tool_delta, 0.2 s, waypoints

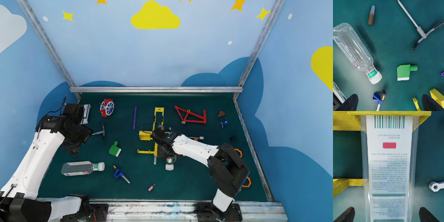R 22 814 363, 2 96 27, 100 -2 -3, 79. L -381 664 344, -17 96 23, 42 -14 90, 79. Camera 871, 0 78 63, 100 0 0

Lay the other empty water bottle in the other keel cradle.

R499501498500500501501 L501482533511503480501
